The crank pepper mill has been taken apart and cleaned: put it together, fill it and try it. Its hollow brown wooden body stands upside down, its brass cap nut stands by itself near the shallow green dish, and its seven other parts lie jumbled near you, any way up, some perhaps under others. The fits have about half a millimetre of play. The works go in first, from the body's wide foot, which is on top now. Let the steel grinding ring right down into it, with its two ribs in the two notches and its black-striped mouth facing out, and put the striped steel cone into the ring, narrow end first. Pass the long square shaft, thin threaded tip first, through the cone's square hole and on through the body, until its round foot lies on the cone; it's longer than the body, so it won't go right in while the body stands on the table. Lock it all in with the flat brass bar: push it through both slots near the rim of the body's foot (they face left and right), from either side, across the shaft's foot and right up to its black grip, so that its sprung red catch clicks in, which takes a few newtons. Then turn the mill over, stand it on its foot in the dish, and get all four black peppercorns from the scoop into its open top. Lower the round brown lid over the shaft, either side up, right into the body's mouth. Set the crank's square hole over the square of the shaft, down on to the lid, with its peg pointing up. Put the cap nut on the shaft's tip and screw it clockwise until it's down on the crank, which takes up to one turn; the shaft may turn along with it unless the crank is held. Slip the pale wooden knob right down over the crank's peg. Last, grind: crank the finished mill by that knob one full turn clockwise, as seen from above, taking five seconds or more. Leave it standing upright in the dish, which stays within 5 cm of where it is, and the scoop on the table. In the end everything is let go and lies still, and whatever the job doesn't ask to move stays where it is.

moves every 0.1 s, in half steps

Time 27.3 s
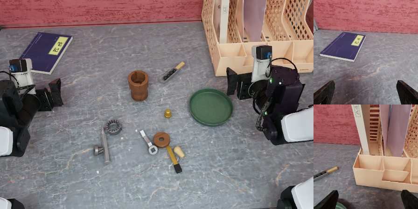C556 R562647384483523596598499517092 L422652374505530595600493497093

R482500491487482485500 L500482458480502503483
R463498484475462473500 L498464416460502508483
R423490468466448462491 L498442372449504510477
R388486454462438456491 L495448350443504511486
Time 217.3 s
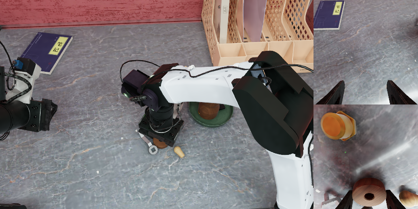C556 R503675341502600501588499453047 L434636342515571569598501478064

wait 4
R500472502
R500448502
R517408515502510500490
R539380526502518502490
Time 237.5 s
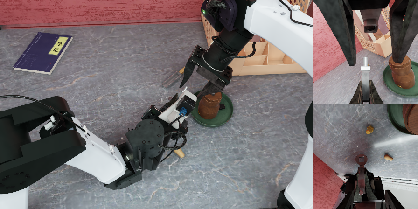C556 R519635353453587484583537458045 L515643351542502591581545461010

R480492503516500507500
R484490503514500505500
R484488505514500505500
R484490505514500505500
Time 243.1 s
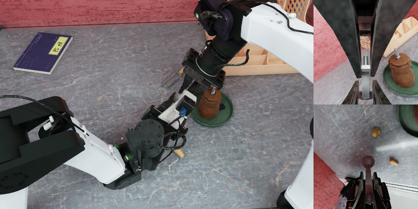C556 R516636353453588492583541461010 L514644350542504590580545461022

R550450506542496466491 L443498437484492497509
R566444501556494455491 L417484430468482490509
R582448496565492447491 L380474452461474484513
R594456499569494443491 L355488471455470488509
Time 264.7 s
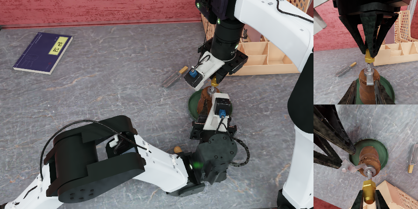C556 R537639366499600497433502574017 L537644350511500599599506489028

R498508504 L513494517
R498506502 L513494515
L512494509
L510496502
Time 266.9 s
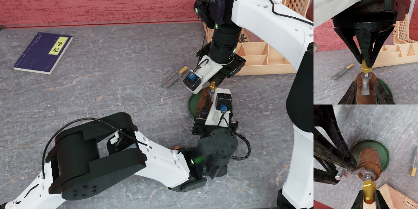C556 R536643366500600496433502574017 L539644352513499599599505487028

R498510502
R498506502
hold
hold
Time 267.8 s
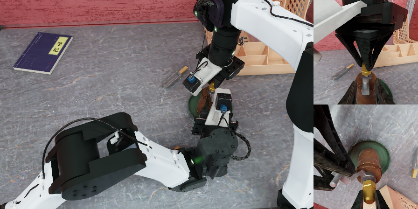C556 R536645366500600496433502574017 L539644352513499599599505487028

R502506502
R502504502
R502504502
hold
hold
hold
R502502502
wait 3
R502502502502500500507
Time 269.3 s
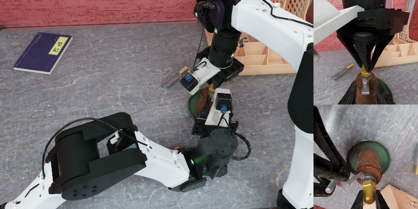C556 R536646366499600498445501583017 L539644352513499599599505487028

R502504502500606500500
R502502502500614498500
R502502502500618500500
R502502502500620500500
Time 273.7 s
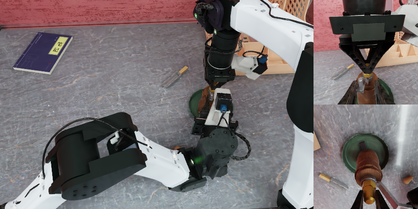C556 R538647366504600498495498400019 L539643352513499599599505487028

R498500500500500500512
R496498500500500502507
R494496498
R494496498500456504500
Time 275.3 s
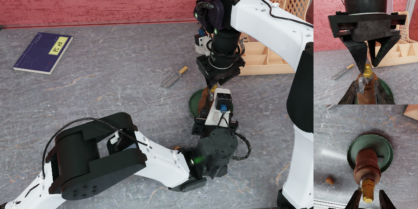C556 R538646367502600500589498545029 L539643352513499599599505487028

R492498502500336506500
R490498502500336506500
R490498502500336506500
R490498502500336506500
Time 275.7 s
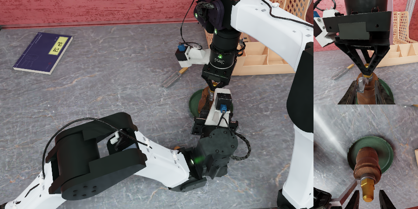C556 R538646367502600499532500595029 L539643352513499599599505487028

R488498501498336506500
R488500499500380508495
R486502499500424508495
R486500499500460508494
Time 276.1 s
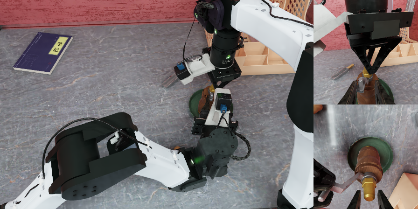C556 R538646367502600498478502597024 L539643352513499599599505487028

R486500499500480508494
R486500499500490508495
R486500499500494508500
R488502499500496508500
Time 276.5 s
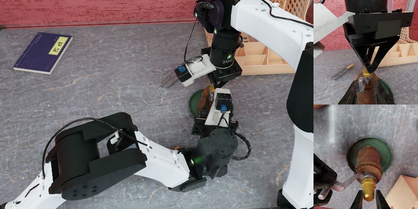C556 R538646367502600499471502596019 L539643352513499599599505487028

R488500497500498506500
R490502498
R492502498
R496500498
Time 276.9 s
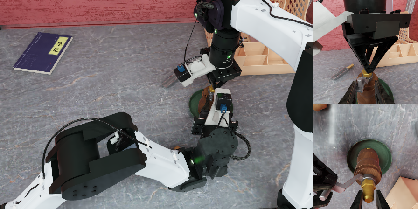C556 R537646367500600498471502596019 L539643352513499599599505487028

hold
hold
hold
R500498500500502500495
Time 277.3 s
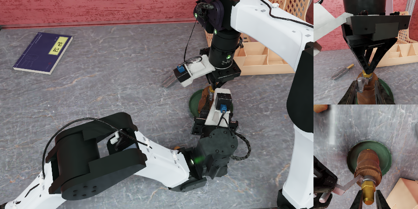C556 R536647367499600498471502596018 L539643352513499599599505487028

R500498500500502500495
R500498500502502500494
R500498500502502500495
R502498500502502500495
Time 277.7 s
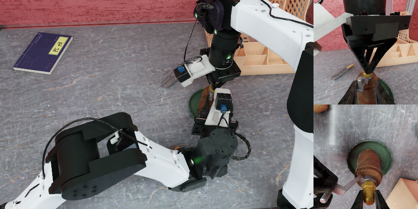C556 R537647367499600498471502596017 L539643352513499599599505487028

R502498502500500500507
hold
hold
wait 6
R500498500500534500500
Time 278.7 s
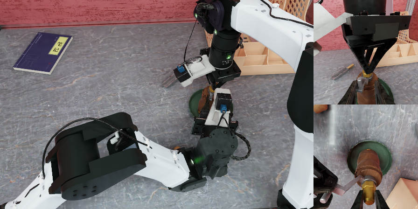C556 R537647367499600498472502596017 L539643352513499599599505487028

R500498500500566500500
R500498500500594500500
R498498500500610500500
R498498500500616500500
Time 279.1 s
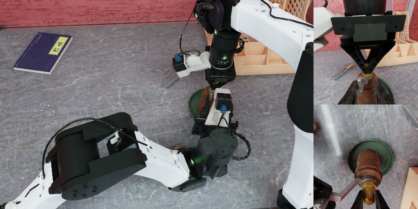C556 R537647367499600499512501599017 L539643352513499599599505487028

R500498500500620500500
R500498500500622500500
R500498502500624500500
R498498502500624500500
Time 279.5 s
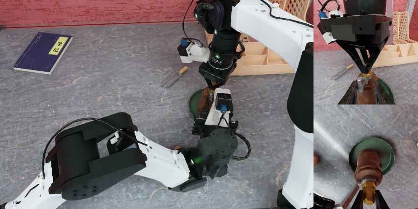C556 R537647368500600500563500577017 L539643352513499599599505487028

R500498502502624500500
R498498502502624500500
R500498502500624500500
R500498502502626500500
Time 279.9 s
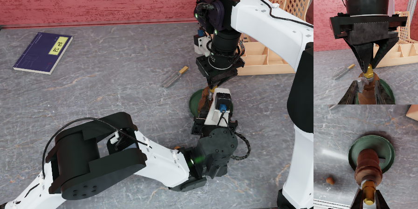C556 R538647367501600500595499531017 L538643353511499599599505489028

R500500500500500500500
R500500500500500500500 L504500498
R500500500500490500500 L506498496
L502500496
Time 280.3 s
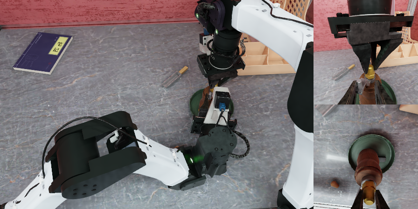C556 R538647367501600500597499524017 L538643353512499599599505488028

hold
R500500500500470500504
R500500500500438500500
R500500500500410500500
R502500500500394500500
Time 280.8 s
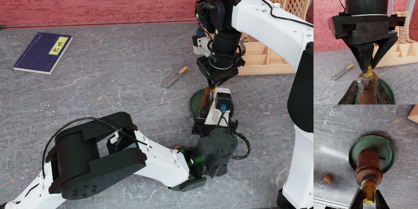C556 R538647368500600500588500548017 L539643353513499599599505487028

R502500500500388500500 L496500502
R500500500500384500500 L496500502
R500500500500414500500 L496500502
R502500500500446500500 L496500502
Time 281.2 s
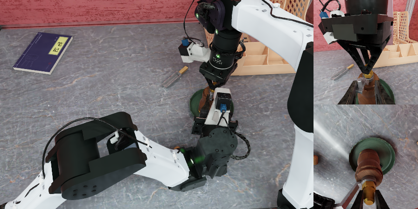C556 R538647367499600499556501583017 L539643353513499599599505487028

R502500500500470500500 L496500502
R502500500500484500500 L496500502
R500500500500490500500 L496500502
R500500500500494500500
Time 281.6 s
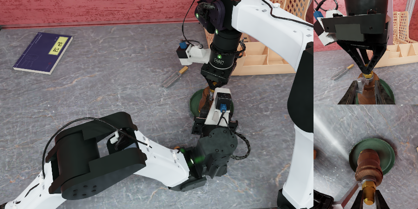C556 R538647367499600499549501587017 L539643353513499599599505487028

hold
hold
hold
R500500500500500500514 L495500474
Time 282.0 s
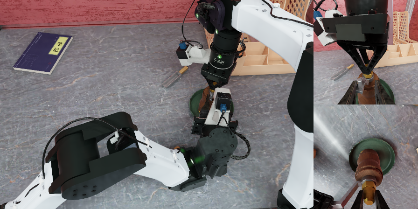C556 R538647367499600499547501588019 L539644352513499599599505487028

R500500500500502500512 L493500448
R500476500500502500508 L472498425490500502500
R500450500 L456484414480500499500
R490436492516510505500 L409464435472498497510
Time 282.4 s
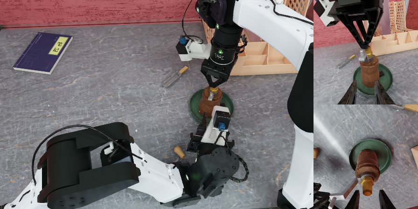C556 R537642369498600502547499588029 L535647340516507598598510483030

R481438479530518509500 L372454462466496492510
R453472442525530511511 L343472484466496496511
R417494428523536515511 L336494496466498502506
R400532425506540510511 L338510502468500506508
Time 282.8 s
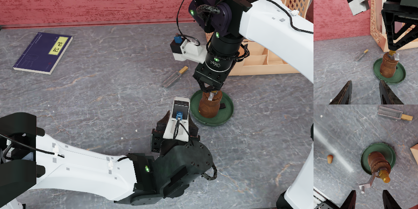C556 R528636358493599512554494584040 L511639337515521597599505484043

R401560429490542506505 L344512502468502506505
R413580434474546493505 L348504503470504505507
R419596430463546482500 L352500503470504503505
R437604431452544466500 L352502503470506505508
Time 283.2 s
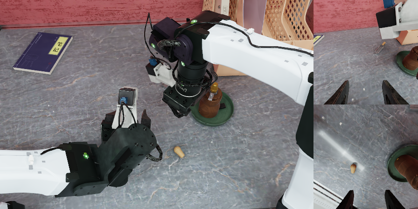C556 R514647346498600501566500575045 L485637339513534593599502485052

R453594434448542455500 L354506501470508507505
R483580445454538454500 L354512499469512511507
R511572448458532452500 L358514497467514514500
R524546457472522463500 L362518495463518516500
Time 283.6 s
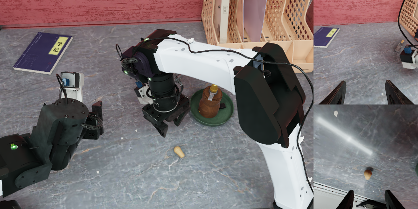C556 R508661340516596479577502564045 L458633343510544589599499490060

R521522471483514475500 L368520494459522516500
R515504479491508486500 L382520490449528514500
R511502485494504490500 L400506489443534509500
R509504486494502490500 L461494486460536502500
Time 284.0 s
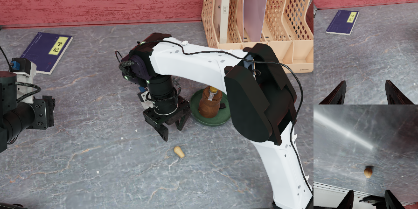C556 R509662339520595474579500561045 L431634345503565576600503494060

R509504488494502492500 L509500482476536499500
R506506490496502492500 L539512476486534497500
R506508494496502494500 L527496483496522498500
R504508496 L516488493502512498500
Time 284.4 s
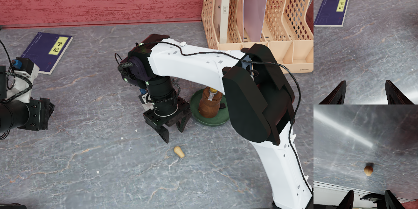C556 R510662337522594473580499560045 L432637343512573567598501482060

R502504498 L512484499504508498500
L508482502506504498500
L504484504506502498500
L502486504
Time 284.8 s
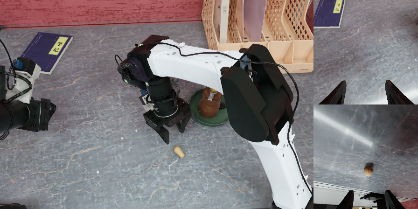C556 R510663337523593472580498560045 L433636342514572568598501479060

L500492504
L498496504
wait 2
R504520494
R509538488
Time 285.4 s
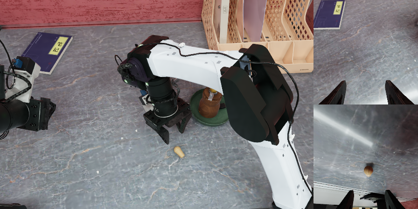C556 R511664337523593472580498560045 L434635342515572568598501478060

R511550485
R509546488
R500536496506500506500
R498528498506500506500
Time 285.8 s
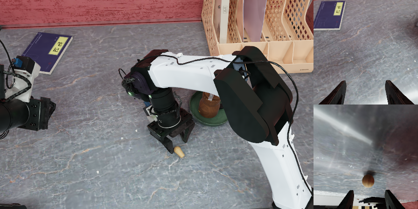C556 R513671334526592470580498560045 L434635342515571569598501478060

R496522500506500506500
R498518500506502506500
R500518498506502506500
R500516498504502504500
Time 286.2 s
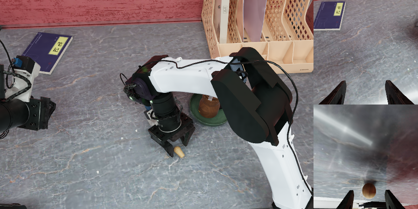C556 R514674333525592470580498560045 L434635343515571569598501478060

R500514498504500506500
R496508500506500506500
R498506498504500504500
R496500502504500504500
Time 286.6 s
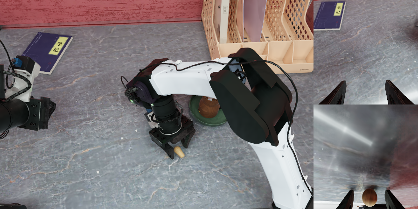C556 R514676332525592471580498560045 L434635343515571569598501478060

R496498502504500504500
R498498502504502504500
R496498504504502506500
R496498502504500504500
R496498502
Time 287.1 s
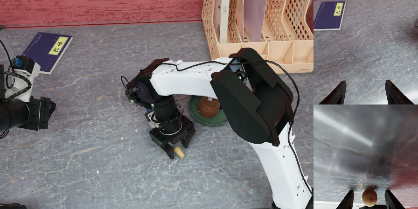C556 R514676332524593471580498560045 L434635343515571569598501478060

R498498502
R498498502
R498498502
R498498502
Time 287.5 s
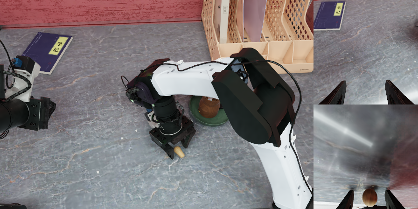C556 R514676332524593472580498560045 L434635343515571569598501478060

hold
hold
hold
R500498500500500500460
R500498500500500500460
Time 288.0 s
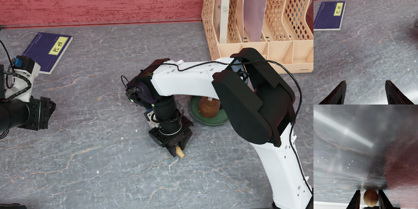C556 R513676333523593472580499560022 L434635343515571569598501478060

R502498500500500500475
R504498500500500498482
R504498500500500498482
R504498500500500498482
R504498500
R504498498
R502496498
R502498498
R502498498
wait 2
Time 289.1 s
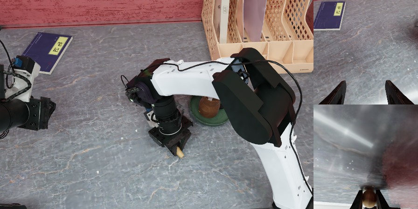C556 R513676333523593472580498560019 L434635343515571569598501478060

R502472500 L536506500510520492500
R502446500502500502490 L570512501521540483500
R506414510525502519490 L614518504527548479500
R509396522546504534490 L644508509531550477500
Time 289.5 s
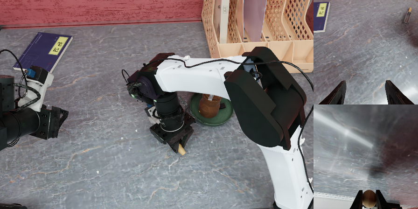C556 R515668332519595477580499560019 L443641341530567568593497463060

R524382537564504545490 L659498516533546478500
R529380559572506550490 L653494524533534476500
R534386580574506550490 L647492527531526475500
R541388594574506548490 L643490531531520475500
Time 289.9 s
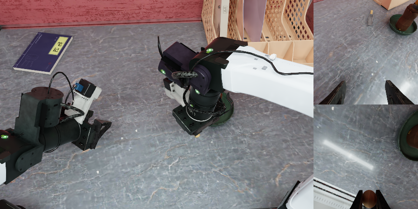C556 R522645336493599510583500556019 L468648339553558562579494439060

R545392600574504548490 L642484535531516473500
R543392600576500548490 L642482535533516472500
R537406598580498548490 L645478533534518470500
R525418593582496550490 L647474533534520470500
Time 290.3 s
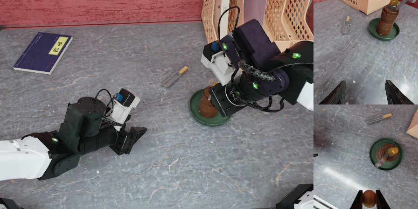C556 R535630345473585545586500550019 L490656339565551556568494427060

R508450580584494550490 L653464533536524466500
R492466574585494554490 L662452536540528460500
R477490561568492541490 L651448531544540456500
R469492557553492531490 L637452523546550454500
